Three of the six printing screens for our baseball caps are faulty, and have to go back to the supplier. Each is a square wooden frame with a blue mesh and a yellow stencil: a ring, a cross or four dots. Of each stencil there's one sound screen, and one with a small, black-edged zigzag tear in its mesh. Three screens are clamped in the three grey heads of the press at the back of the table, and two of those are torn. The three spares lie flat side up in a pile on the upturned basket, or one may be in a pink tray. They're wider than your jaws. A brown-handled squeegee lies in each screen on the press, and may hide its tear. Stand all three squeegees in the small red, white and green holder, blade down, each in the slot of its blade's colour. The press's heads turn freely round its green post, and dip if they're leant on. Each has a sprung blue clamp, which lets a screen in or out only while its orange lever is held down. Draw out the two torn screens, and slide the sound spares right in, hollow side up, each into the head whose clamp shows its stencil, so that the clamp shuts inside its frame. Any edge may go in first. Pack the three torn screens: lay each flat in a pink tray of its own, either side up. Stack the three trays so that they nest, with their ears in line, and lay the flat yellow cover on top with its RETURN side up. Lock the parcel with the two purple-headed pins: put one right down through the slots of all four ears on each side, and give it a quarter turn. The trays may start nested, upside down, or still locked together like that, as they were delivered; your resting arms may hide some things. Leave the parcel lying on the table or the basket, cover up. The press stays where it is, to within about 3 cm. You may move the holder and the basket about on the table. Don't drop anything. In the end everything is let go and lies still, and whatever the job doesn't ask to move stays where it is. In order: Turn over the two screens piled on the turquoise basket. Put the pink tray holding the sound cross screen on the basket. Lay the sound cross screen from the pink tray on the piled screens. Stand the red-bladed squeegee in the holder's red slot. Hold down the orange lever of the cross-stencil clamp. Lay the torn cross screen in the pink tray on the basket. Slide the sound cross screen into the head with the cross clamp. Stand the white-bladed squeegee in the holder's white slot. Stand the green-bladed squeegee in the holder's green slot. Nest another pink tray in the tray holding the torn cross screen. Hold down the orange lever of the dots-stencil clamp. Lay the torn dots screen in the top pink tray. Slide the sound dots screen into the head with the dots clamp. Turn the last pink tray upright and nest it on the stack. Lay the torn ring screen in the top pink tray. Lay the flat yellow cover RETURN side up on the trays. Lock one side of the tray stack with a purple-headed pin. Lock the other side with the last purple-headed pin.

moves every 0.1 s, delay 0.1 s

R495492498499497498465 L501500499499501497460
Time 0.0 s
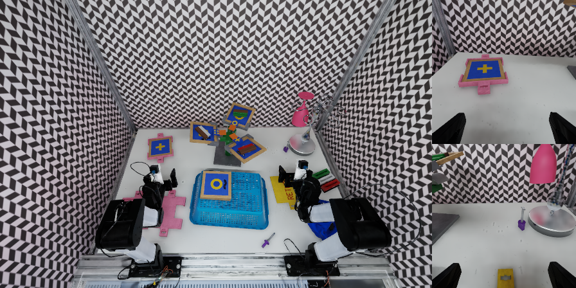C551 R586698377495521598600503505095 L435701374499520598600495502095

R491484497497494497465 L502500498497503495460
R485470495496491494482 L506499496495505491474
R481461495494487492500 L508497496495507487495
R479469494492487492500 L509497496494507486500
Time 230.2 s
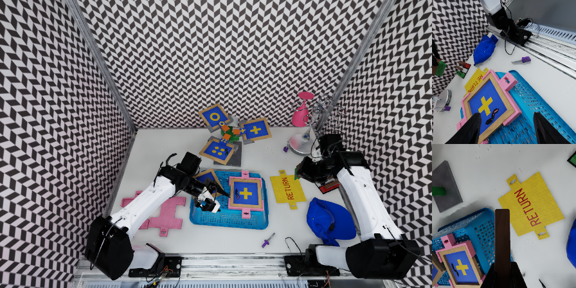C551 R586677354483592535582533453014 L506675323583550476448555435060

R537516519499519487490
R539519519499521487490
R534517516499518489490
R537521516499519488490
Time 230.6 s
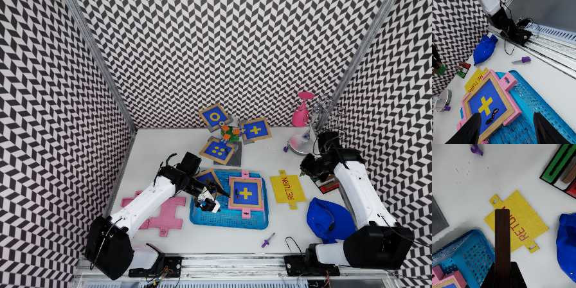C551 R594681360498594535576524440014 L506675323583550476448555435060

R539524516498520487490
R535522513498518488490
R538526514497519487490
R540527514498521487490
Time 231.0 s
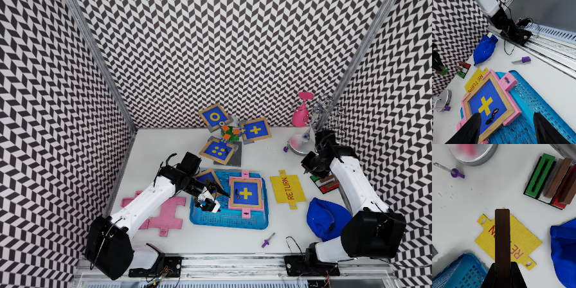C551 R601686365511594533568517429014 L506675323583550476448555435060

R536524511498518488490
R538526512498520487490
R539526512498520486490
R537524510498519487490
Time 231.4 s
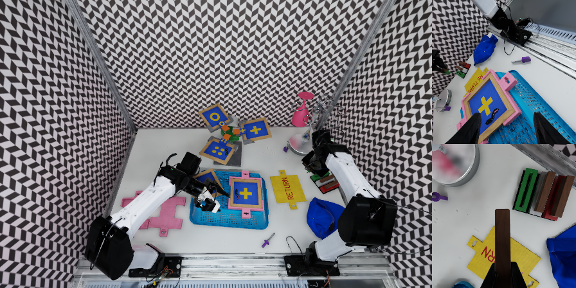C551 R609694370524593528558510419014 L506675323583550476448555435060

R536522509498518488490
R534516509500516488490
R532513509500515489490
R529511508501513490490
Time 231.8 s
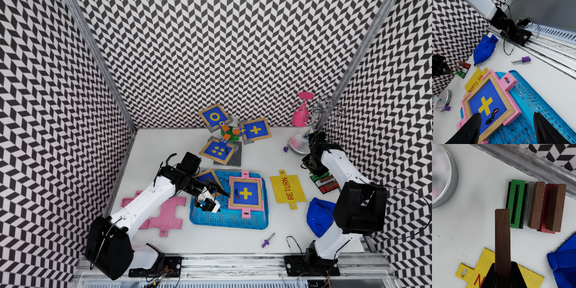C551 R615701373534591522547503412014 L506675323583550476448555435060

R526508506501511491490
R523507502500509492490
R521506500500507493490
R520507499499506493490
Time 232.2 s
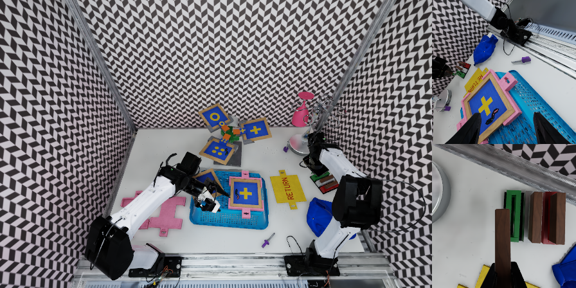C551 R619704375539590520541503409014 L506675323583550476448555435060

R519507498499506493490
R519510497498506494490
R518510496498506494490
R516508495498505495490
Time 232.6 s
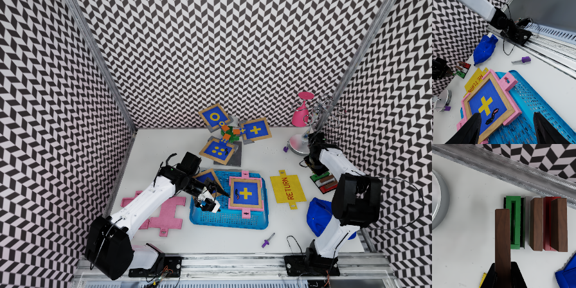C551 R621705376541589520539503408014 L506675323583550476448555435060

R514506494498504495490
R512506493497504495490
R512506492497504496490
R512506492497504496490
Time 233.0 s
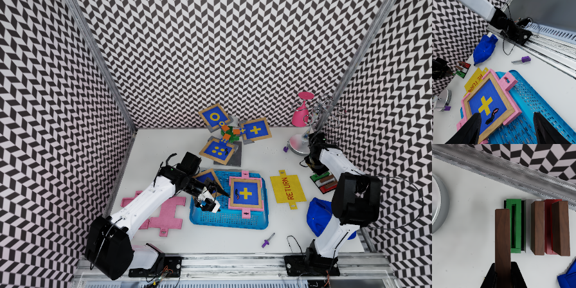C551 R622706376542588521538503408014 L506675323583551476447555435060

R510506493497503496490
R506505494497502497490
R502504496
R501501498
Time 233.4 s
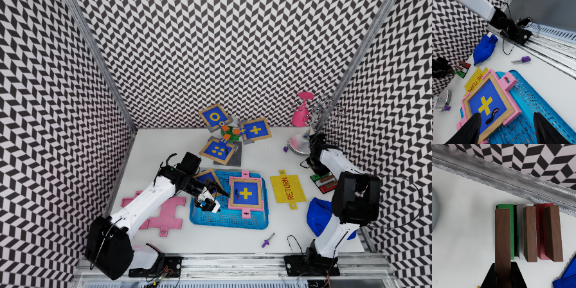C551 R625707375546587517536500407014 L506675323583551476447555435060

hold
hold
hold
R500501500501499498490
R501503501502499496490
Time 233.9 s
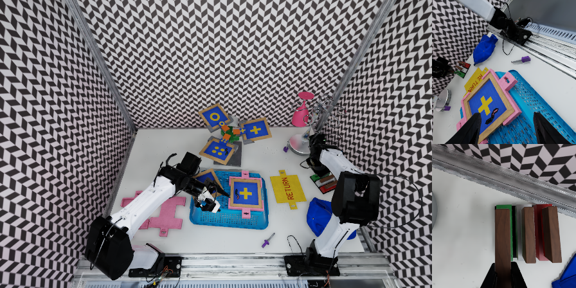C551 R625707374546587517535499407014 L506675323583551476447555435060

R503504502503499493490
R505501505505499491490
R507499508506499491490
R505498509506499492490
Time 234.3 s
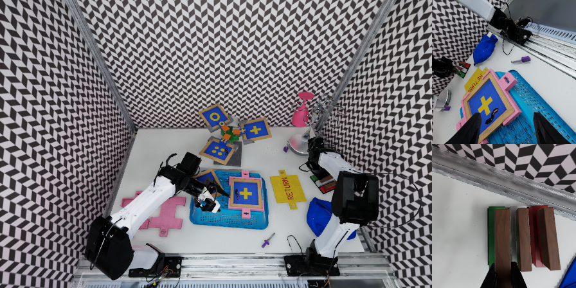C551 R627711372552584516534497406014 L506675323583551476447555435060

R502498510506498494490
R501500509505498495490
R499499508503497496490
R498497507503497497490
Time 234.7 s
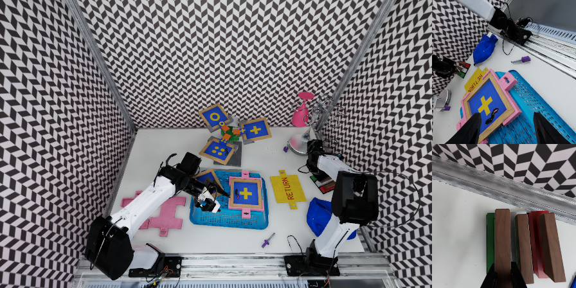C551 R629712373556581518533499406014 L506675323583551476447555435060

R497496507502497498490
R496497505501497499490
R496496505
R496496505501497499490
